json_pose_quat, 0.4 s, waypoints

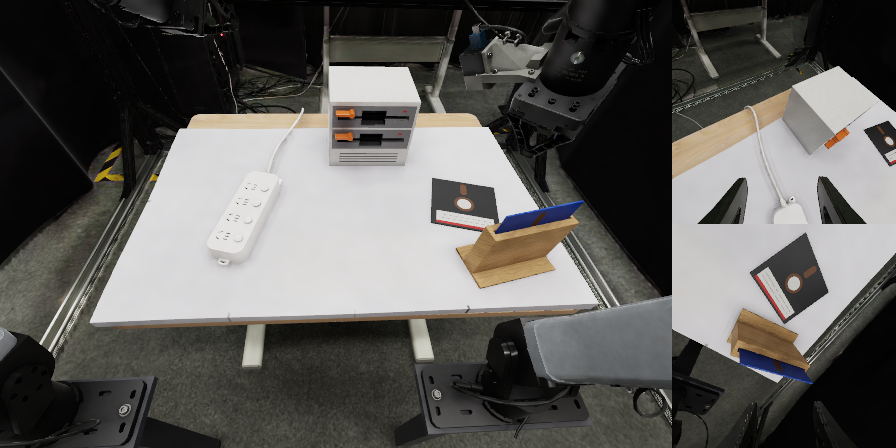R 236 -318 245, 20 -23 -95, 66 -69 30, 41. L 463 95 292, 63 -58 -52, -59 -79 18, 51. Camera -70 -50 465, 63 -5 -78, -5 -100 2
{"right": {"position": [0.236, -0.318, 0.245], "rotation": [0.144, 0.917, 0.368, 0.049], "gripper": 0.041}, "left": {"position": [0.463, 0.095, 0.292], "rotation": [0.226, 0.839, -0.233, 0.437], "gripper": 0.051}}

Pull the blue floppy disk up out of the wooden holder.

{"right": {"position": [0.216, -0.317, 0.213], "rotation": [0.209, 0.807, 0.548, -0.064], "gripper": 0.040}, "left": {"position": [0.471, -0.052, 0.280], "rotation": [0.369, 0.706, -0.344, 0.496], "gripper": 0.050}}
